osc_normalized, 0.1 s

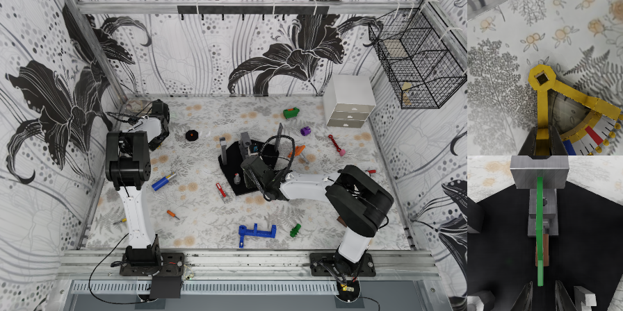R 323 -31 49, 67 16 -72, 23 -97 0, 24. L 469 392 24, 26 46 -85, 86 -51 -1, 10. Camera -125 39 903, 52 1 -86, 0 -100 -1

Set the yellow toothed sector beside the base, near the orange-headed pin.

[0.000, 0.000, 0.000, 0.000, 0.000, 0.000, 0.48, 0.005, 0.003, 0.023, -0.003, -0.002, -0.001, 1.00]
